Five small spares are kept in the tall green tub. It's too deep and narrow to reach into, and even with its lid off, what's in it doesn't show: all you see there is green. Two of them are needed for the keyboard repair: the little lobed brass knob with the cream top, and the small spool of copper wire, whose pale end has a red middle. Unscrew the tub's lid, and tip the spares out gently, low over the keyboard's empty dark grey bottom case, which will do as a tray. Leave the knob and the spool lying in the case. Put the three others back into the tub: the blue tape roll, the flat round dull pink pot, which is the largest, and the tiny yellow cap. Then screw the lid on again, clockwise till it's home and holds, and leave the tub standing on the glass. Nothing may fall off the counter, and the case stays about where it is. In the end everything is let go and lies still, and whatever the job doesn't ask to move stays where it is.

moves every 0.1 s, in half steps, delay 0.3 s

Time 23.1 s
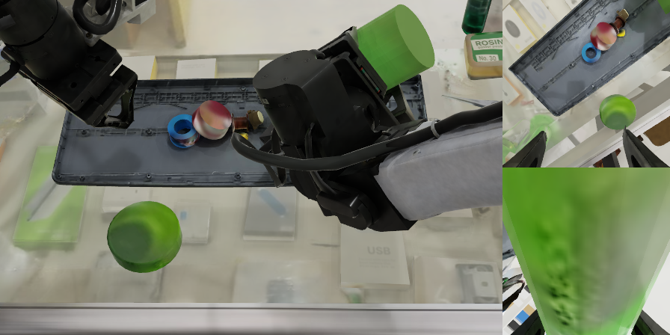C555 R523644381531528591443429541072 L452640366516597518576499435072

R476514460498492564490 L521516515502518500500
R473520458496490564490 L531522524504526498500
R471524456494488562490 L538524528504532498500
R469524458494488562490 L545520525504536496500
R469524458494488564490 L549518523504538494500
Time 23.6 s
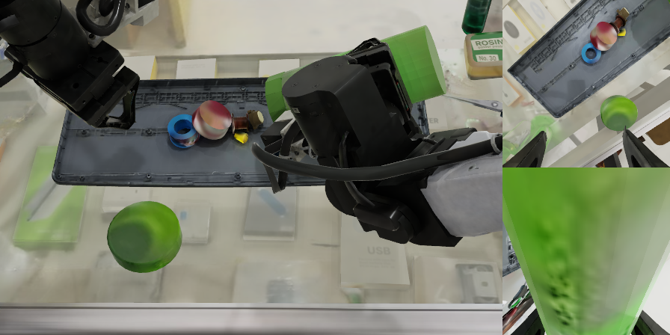C555 R524643374519536591468414540072 L453642368516597517574500432072

R467524456494488562490 L551518523506538494500
R467524454492488562490 L551518521504538494500
R467524454492488562490 L551518521504538494500
R469524456492488562490 L551520521504538494500
R469524454490488560490 L551520523504538492500
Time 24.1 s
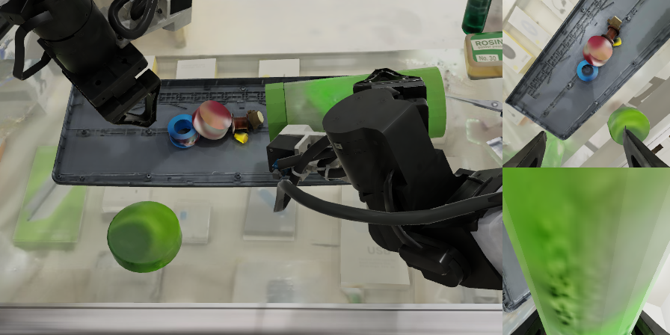C555 R523647366501540592498408540072 L459647374518597515560501420072

R469526452490486560490 L551520521504538492500
R470520466491488544490 L541512513504530494500
R472520468490488539490 L539510510504528494500
R472518468492488538490 L539508512504526492500
R472516466492488538490 L539510512502526492500
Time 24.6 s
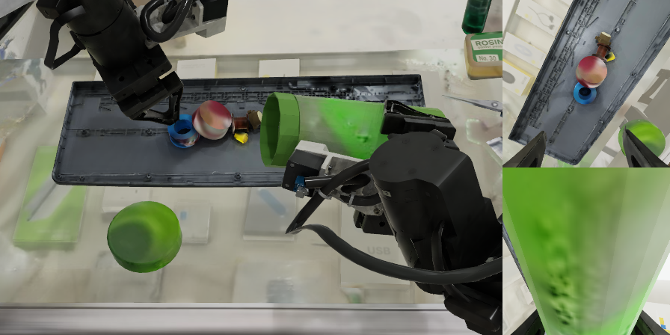C555 R522649358484538591528413541072 L465652378521597512544501410072

R474516474492490528490 L532510506500520494500
R475514478492490526490 L532508504500520494500
R475512478493490524490 L530506504502518494500
R478516475493490524490 L530506502500518494500
R478516475492490526490 L532510502500518494500
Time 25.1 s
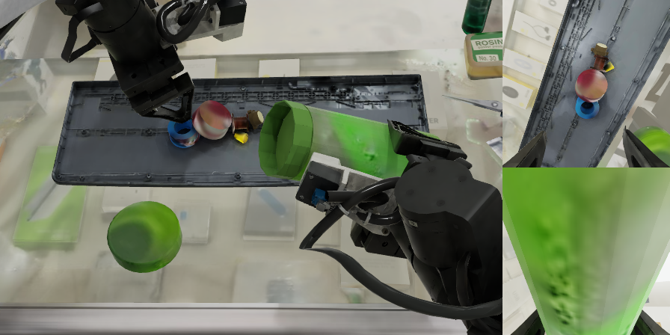C555 R521651355476535591542420542072 L468654381523597511534503406072

R478514475492490526490 L532510504500520494500
R477516479491490519490 L528508500500516494500
R477516483491490511490 L524504496498512494500
R477512489494490508490 L520500495498510494500
R479510491496492508490 L520500495498508494500
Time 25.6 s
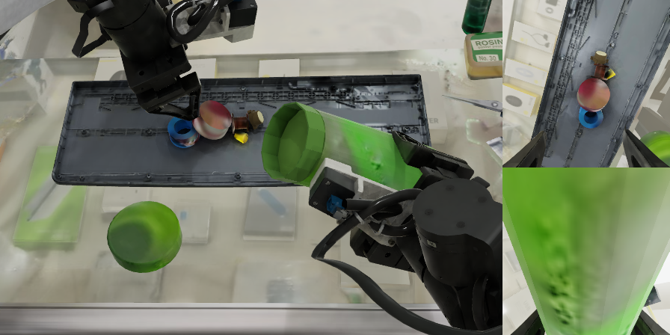C555 R521652352471532590551426543072 L471655383524596510527504404072

R481512489494492506490 L519502491498508496500
R483516489494492504490 L517504491498506496500
R485516491494494502490 L515502491498506496500
R490516493494496500490 L508504495
R494510498 L502504496
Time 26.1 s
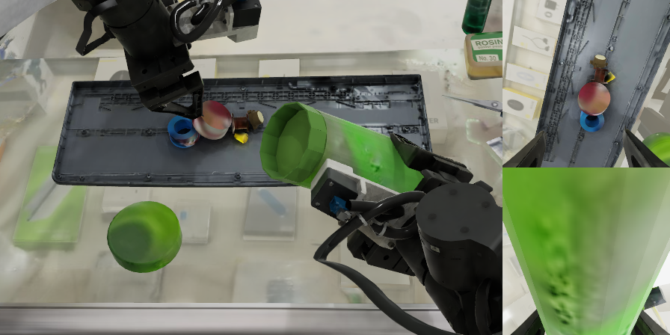C555 R520651351467531589553428544072 L472655383526596510525504403072

R498504500 L500504498
L500504500
L498504500
L498504500
hold
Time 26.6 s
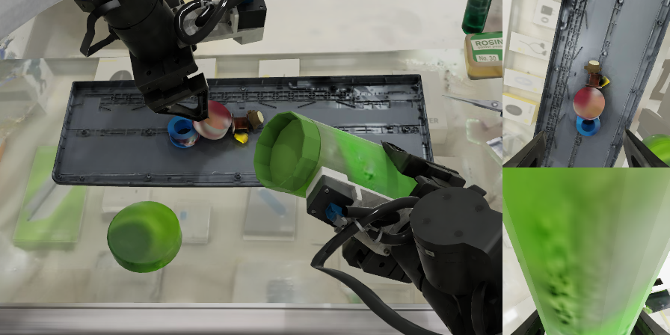C555 R518653350466533588552429547072 L473655383527596509523503403072

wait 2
R498496502
hold
R498496502
R498496502 L508524499496500502500
R498496502 L520544501494500504500
R498496502 L518554499492500505500
R498496502 L512550499492498505500
R498496502 L504532502
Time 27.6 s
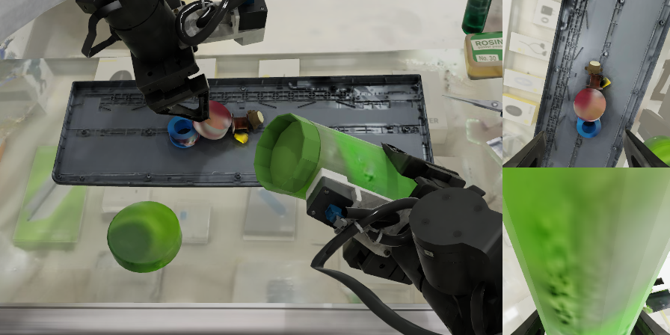C555 R518653350466534588552429548072 L474658383527596508522502403072

R498496502 L500524506
R498496502 L498520500498496504500
L496520498496496504500
L496516498496496504500
L496510500498496504500
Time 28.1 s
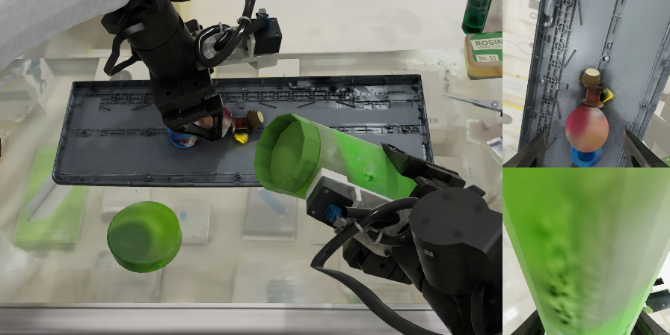C555 R518653350466534588552429548072 L476666383526596505521499402072

L496506500498496502495
L498504500500496502495
L496504500500496502492
L496504500500496502492
L498502502500496502492
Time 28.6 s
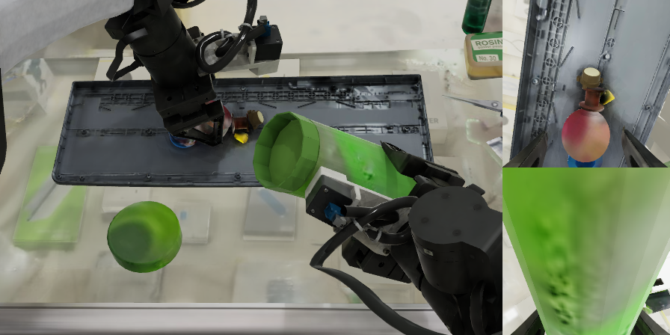C555 R518653350466533588552429547072 L476667383525597504521498402067

L498500502500496502492
L498500502500498502492
L500500502500498502492
L500498502500500500492
L502498500500500500492
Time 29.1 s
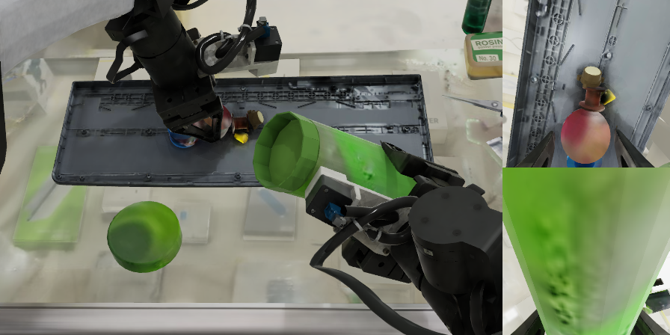C555 R518653350466533588552429547072 L476668382524597504523498403052

L502496500500500500492
L502496500500500500495
L502496502500500500495
L504482506504500498506
L507468510508500495500
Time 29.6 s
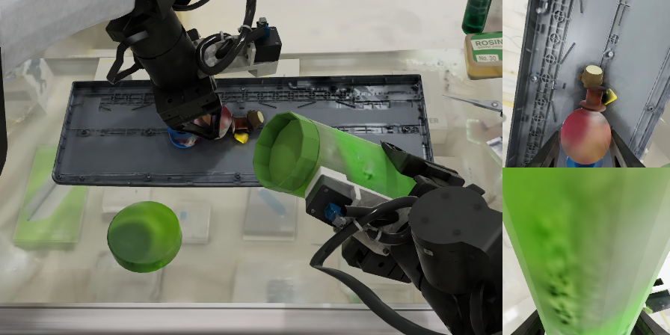C555 R518653350466533588552429547072 L476668382524597504523498403045

L507444510514502493500
L505422508519500491500
L509386489516502493500
L512356467512504493500
L517342449510504495500
L521342447512504493500
L522360433512502493500
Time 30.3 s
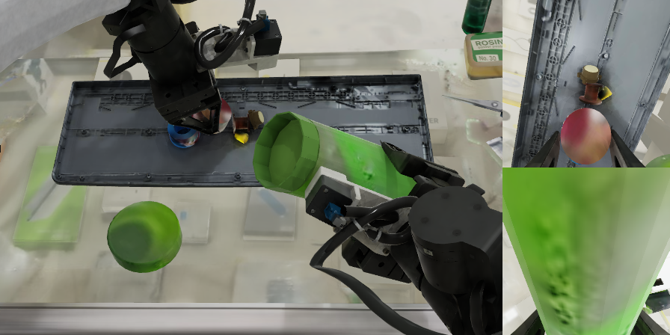C555 R518653350466533588552429547072 L476661379523597503522497403045

L521380419510502495500
L517406415508502495500
L511430417506500496500
L503452422
L496470444
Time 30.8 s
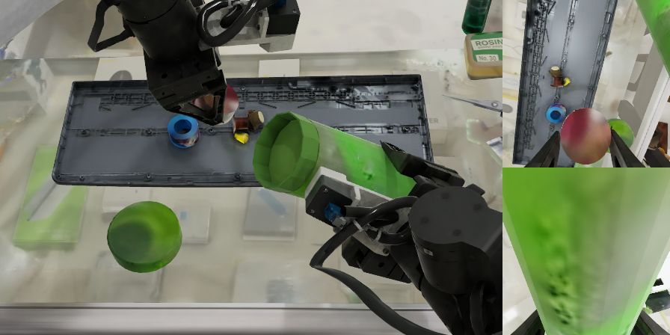C555 R518653350466533588552429547072 L482639364524597503518499402045

L495474452500496500500
L493474455
L495474456
L495472460502498498500
L492474465
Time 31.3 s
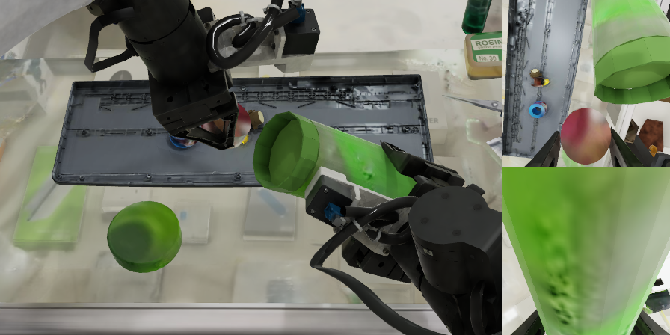C555 R518653350466533588552429547072 L484635353524597503517499402045

L492476469
L490478471
L490478471
L490478471502500498500
L492478475
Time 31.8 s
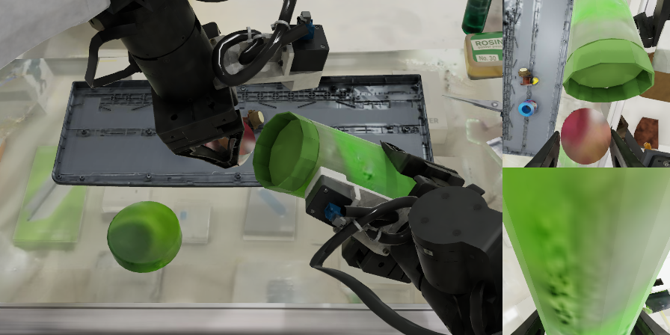C555 R518653350466533588552429547072 L485633348523597502517498402045

L491480481
L489480487
L489480489
L489480489
L491482491
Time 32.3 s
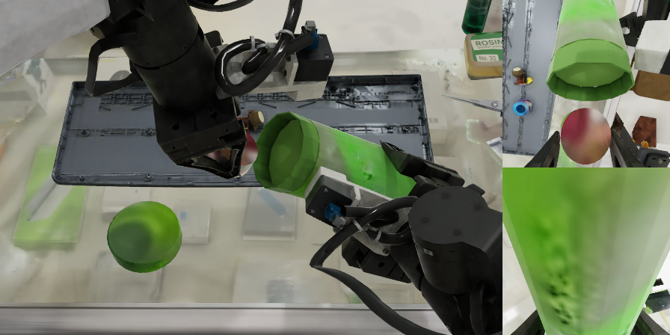C555 R518653350466533588552429547072 L485633345522597501517497402045

L494492496
L496502498
L498506500
hold
hold
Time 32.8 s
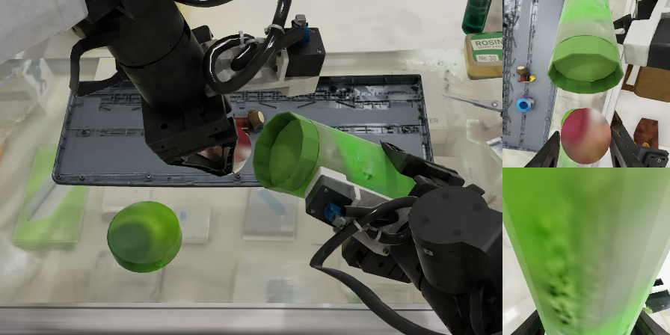C555 R518653350466533588552429547072 L484630344524597503517499402045

hold
L518502505
L536504508
L553504511
L563506516
L553510515
L543512515
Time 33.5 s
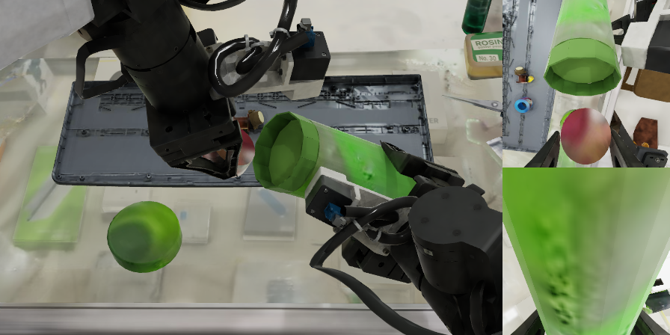C555 R518653350466533588552429547072 L487630344524597503517499401045

L531510514
L527508514
L523506513
L521506513
L519504513502500498514
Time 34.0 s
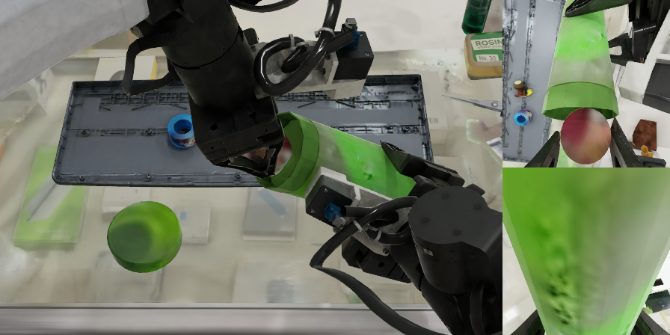C555 R518653350466533588552429547072 L493632344523597502517498402045

L519504511502500498509
L517504511
L517504511
L517504513
L513504511
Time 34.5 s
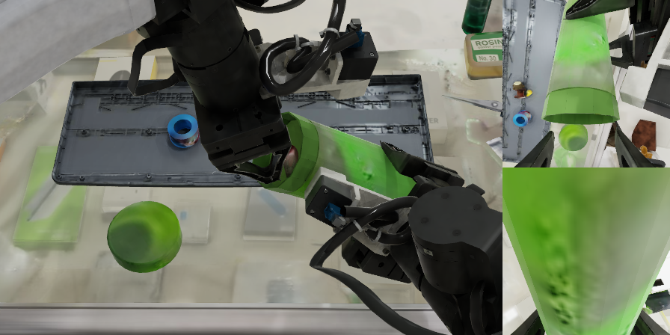C555 R518653350466533588552429548072 L494632344523597502518498402055

L508502506
L494496502
L482490499
L454480497
L428470493
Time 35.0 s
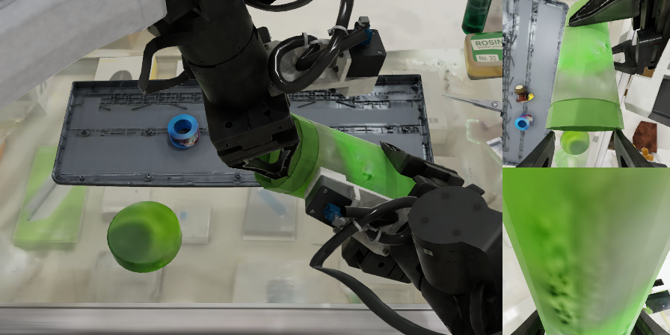C555 R518653350465534588552429548072 L496633346523597503518499402055

L428470491
L437482514
L446504537500508498500
L447520545498508500500
L453530553498508500500
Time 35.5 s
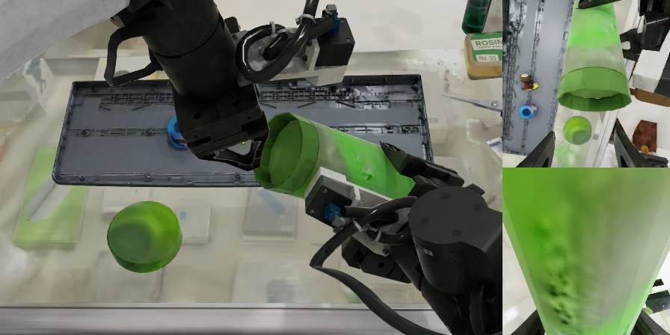C555 R518653350465534588552429548072 L488629347524597505519500402055

L462540556498510498500
L464544558496510498500
L462548556496510498500
L464550556496512498500
L467546552498512498500
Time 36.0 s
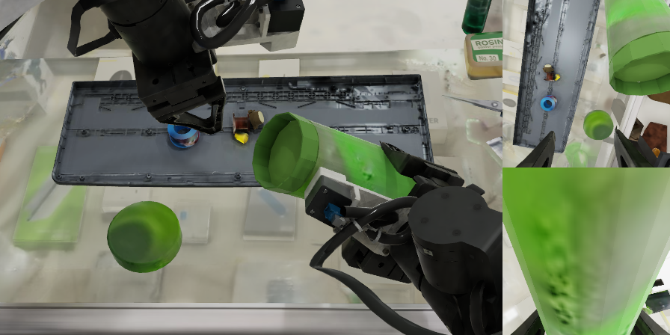C555 R518653350465534588552429548072 L479633361524597508520503402055

L467554546498510496500
L469556542500510494500
L468560532498510496500
L473556510492508499500
L478554503490508499504
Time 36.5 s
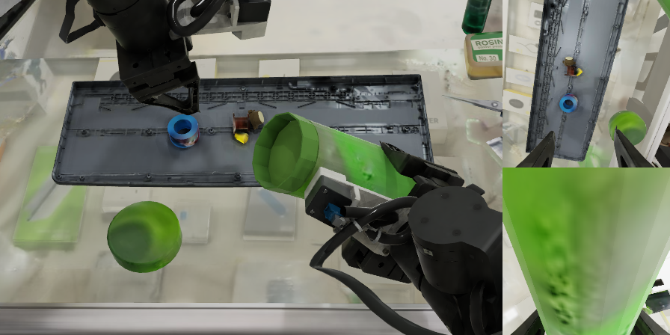C555 R518653350465534588552429548072 L473641374526596511518506402055

L480548501492508498500
L478548503492506498500
L478548499492504498500
L482544495492504498500
L485538491492506498500
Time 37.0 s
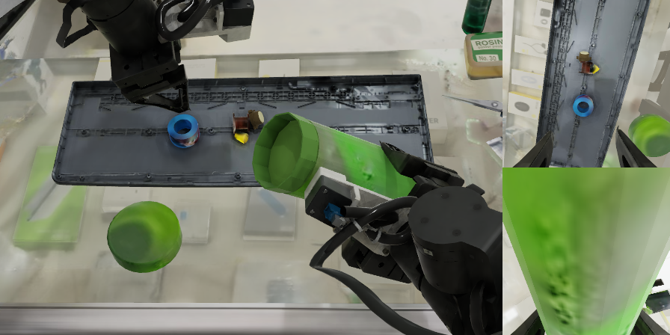C555 R518653350465534588552429548072 L469649379526596511516507402058

L485536491490506497500
L484534493490504497500
L484536493492504498500
L486532493492504498500
L489528487492504499500
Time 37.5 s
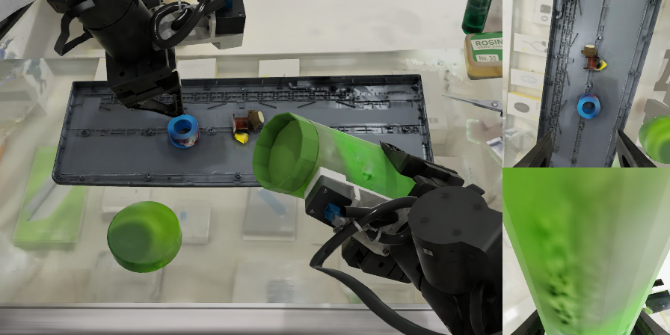C555 R518653350465534588552429548072 L468653381527596510516506401058

L491524485492504499500
L491520485492504498500
L491520485492504498500
L491520485492504498500
L493516488494502500500
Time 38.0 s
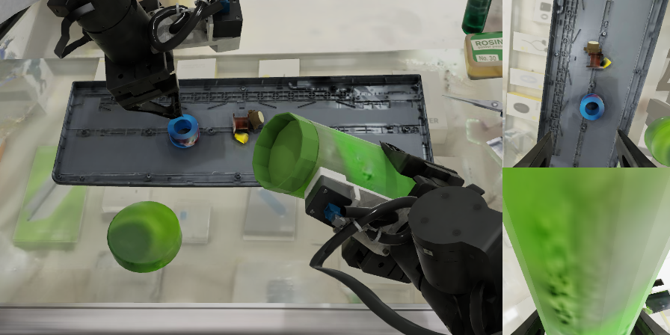C555 R518653350465534588552429548072 L467654382527596511515507401058

L497508492
L500504496
hold
hold
hold
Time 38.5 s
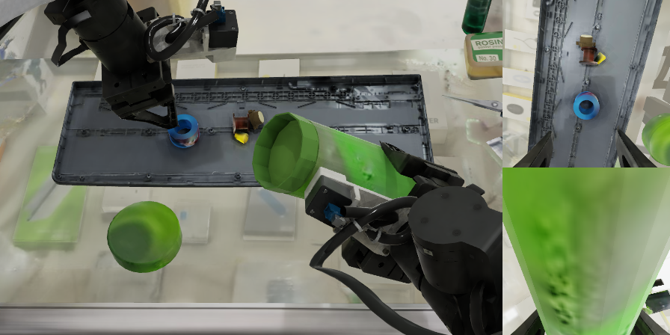C555 R518653350465534588552429548072 L466657380527596507514504401058

L506524504496500502500
L515548509494500502500
L514558507492500503500
L512548503494500504500
L508530502
L506522500498498502500
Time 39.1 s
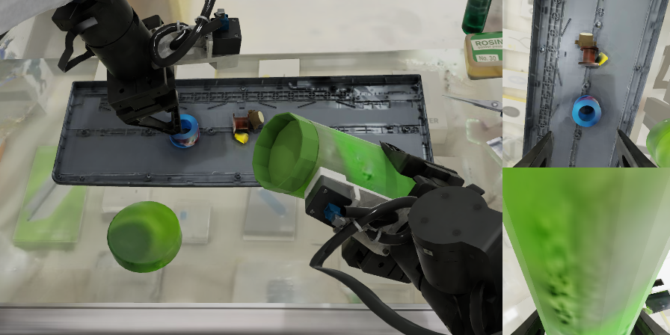C555 R518653350465534588552429548072 L467664381526596504514500401058

L504520496
L504520496
L504514498
L504508498
L506504498498498502495
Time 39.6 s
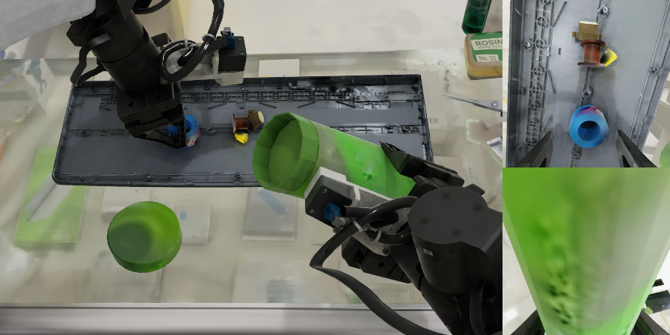C555 R518653350465534588552429548072 L467669381526597502514499401058

L506502498498498502495
L506502498500498502492
L506496500500498502492
L504496500500500502492
L504496502502500500492
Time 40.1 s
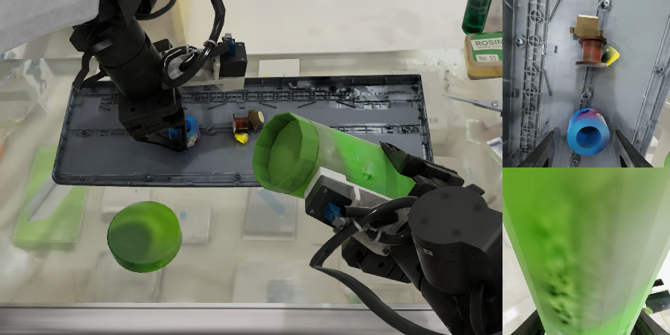C555 R518653350465534588552429548072 L467671381525597501514498401051

L502494506502500500492
L500496502502500502492
L500496504502500500492
L500494504502500500492
L500494504502500500495
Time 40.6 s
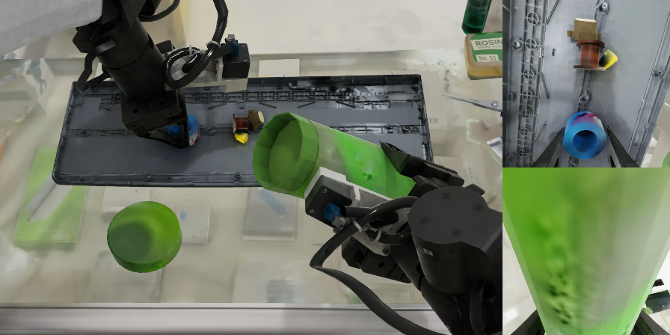C555 R518653350465534588552429548072 L467671381525597501514497401037

L500496504502500500495
L502482506504500498506
L503468508508500497500
L505446510514500495500
L504426506518500493500
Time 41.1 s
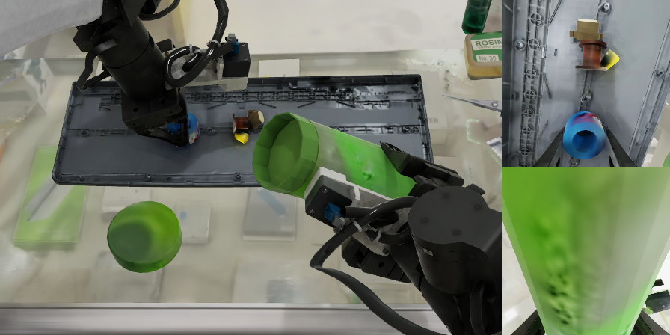C555 R518653350465534588552429548072 L467671381525597502514498401037

L511386487514500493500
L518356465510498495500
L529346452508498497500
L535346450510498495500
L538364434508496497500
